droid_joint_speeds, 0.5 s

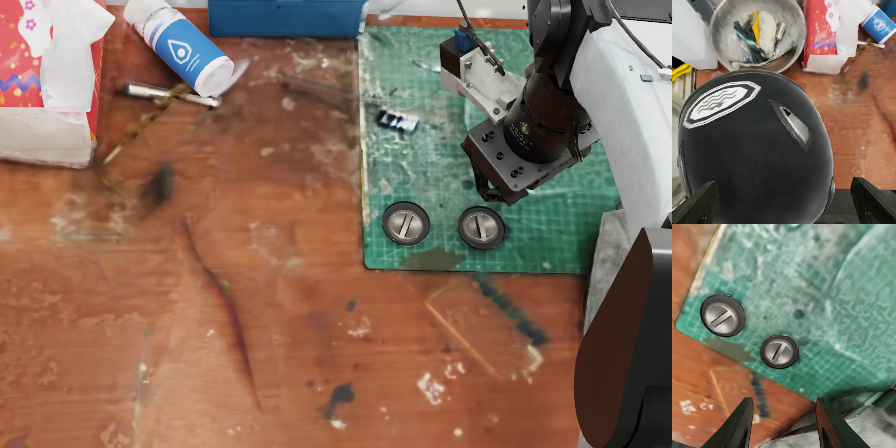R joints -4 113 95 -69 0 -37, 388 -258 101, 7 -1 -100, 53 -84 4, 45. L joints 13 78 99 -83 5 12, 281 279 299, 47 2 -88, 1 -100 -2, 92. Camera 8 0 798, 43 -13 -89, -6 -99 11

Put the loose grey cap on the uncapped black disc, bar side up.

done
